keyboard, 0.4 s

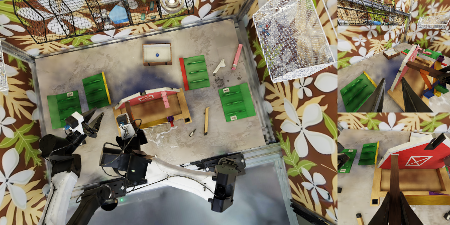R -150 678 2, -19 72 67, 96 0 27, 18. L -282 659 54, 58 17 80, 81 -7 -58, 34. Camera 867, 0 100 8, 100 0 0

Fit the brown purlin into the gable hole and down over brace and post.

R> d2 f6 s3 i2 j1 x18
